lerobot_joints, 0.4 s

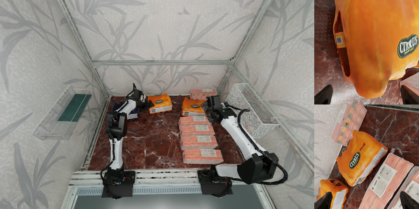R joints 10 77 73 -46 20 71, 363 -297 245, 65 -22 -73, -73 -45 -51, 91. L joints -11 126 101 -34 28 -25, 514 125 98, 36 -55 -76, 0 -81 59, 90. Camera -116 57 901, 64 0 -77, -1 -100 -1
{"right_j1.pos": 10.4, "right_j2.pos": 77.0, "right_j3.pos": 72.5, "right_j4.pos": -45.9, "right_j5.pos": 19.6, "right_j6.pos": 70.8, "right_grip.pos": 99, "left_j1.pos": -11.2, "left_j2.pos": 126.4, "left_j3.pos": 101.2, "left_j4.pos": -33.5, "left_j5.pos": 28.0, "left_j6.pos": -25.3, "left_grip.pos": 97}

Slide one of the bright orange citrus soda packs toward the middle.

{"right_j1.pos": 10.1, "right_j2.pos": 75.5, "right_j3.pos": 71.8, "right_j4.pos": -37.8, "right_j5.pos": 12.2, "right_j6.pos": 67.1, "right_grip.pos": 100, "left_j1.pos": -11.2, "left_j2.pos": 126.8, "left_j3.pos": 103.3, "left_j4.pos": -35.1, "left_j5.pos": 28.0, "left_j6.pos": -22.5, "left_grip.pos": 97}
